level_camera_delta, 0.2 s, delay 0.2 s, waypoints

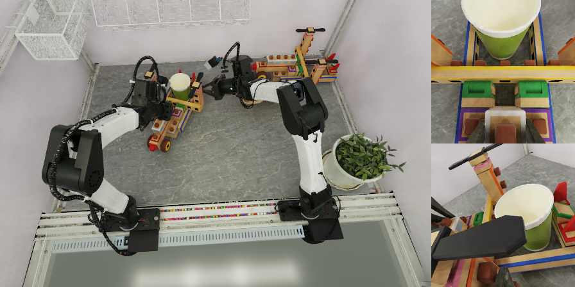R -67 721 628, -93 32 16, 29 39 88, 0. L -201 736 550, 22 74 64, 95 -2 -30, 31. Camera 844, -2 88 47, 100 2 0

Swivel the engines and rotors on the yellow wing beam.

R482460442536499492500 L498500501499499501469
